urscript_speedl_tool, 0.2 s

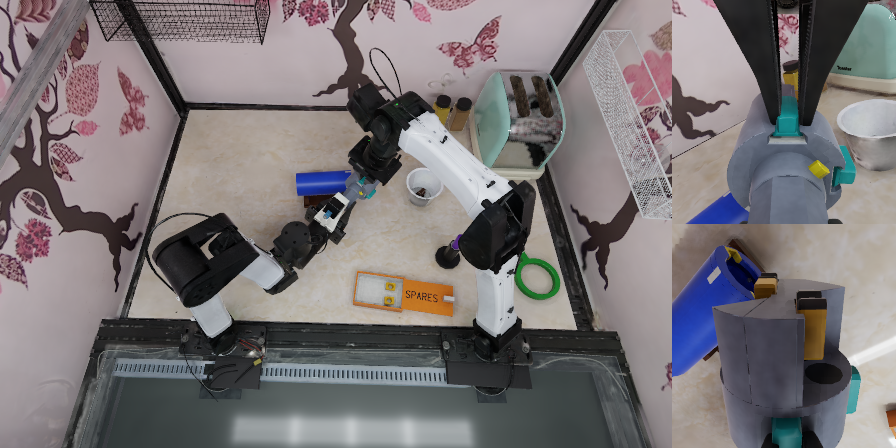R 54 679 473, -21 97 14, 75 25 -61, 11. L 9 722 433, 61 2 79, 76 25 -60, 34. Camera 875, -2 89 46, 100 2 0

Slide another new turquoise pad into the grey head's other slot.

speedl(in_tool([-0.002, 0.001, -0.001, -0.01, 0.00, 0.01]), a=5) # right
rq_move(238) # right
speedl(in_tool([0.000, 0.000, 0.000, 0.00, 0.00, 0.00]), a=5) # left
rq_move(255) # left
